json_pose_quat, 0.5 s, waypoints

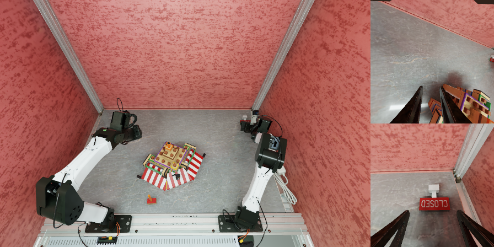R 579 -477 44, 88 2 -47, 2 -100 -2, 89. L 382 200 196, 62 -18 -76, 12 -94 32, 32. Camera -122 -36 893, 63 -1 -77, -1 -100 1
{"right": {"position": [0.579, -0.477, 0.044], "rotation": [0.011, -0.858, -0.002, -0.514], "gripper": 0.089}, "left": {"position": [0.382, 0.200, 0.196], "rotation": [0.133, 0.933, 0.109, 0.317], "gripper": 0.032}}

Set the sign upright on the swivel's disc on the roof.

{"right": {"position": [0.591, -0.479, 0.030], "rotation": [0.011, -0.858, -0.002, -0.513], "gripper": 0.090}, "left": {"position": [0.382, 0.204, 0.195], "rotation": [0.127, 0.931, 0.120, 0.320]}}
